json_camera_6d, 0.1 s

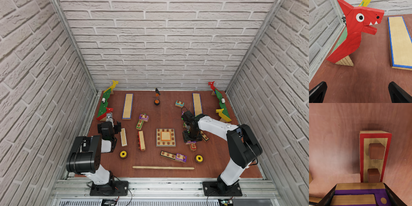R 233 247 911, 3 63 77, 100 -8 4, 63. L -305 138 953, -28 -39 88, 96 -3 29, 93. Camera 903, 0 -63 -78
{"right": {"position": [0.233, 0.247, 0.911], "rotation": [-0.088, -0.769, 0.634, 0.996, -0.084, 0.036], "gripper": 0.063}, "left": {"position": [-0.305, 0.138, 0.953], "rotation": [0.084, -0.918, -0.387, 0.956, -0.035, 0.290], "gripper": 0.093}}

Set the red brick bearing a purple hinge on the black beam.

{"right": {"position": [0.233, 0.247, 0.911], "rotation": [-0.088, -0.769, 0.633, 0.996, -0.084, 0.036], "gripper": 0.022}, "left": {"position": [-0.305, 0.138, 0.953], "rotation": [0.084, -0.918, -0.387, 0.956, -0.035, 0.291], "gripper": 0.093}}
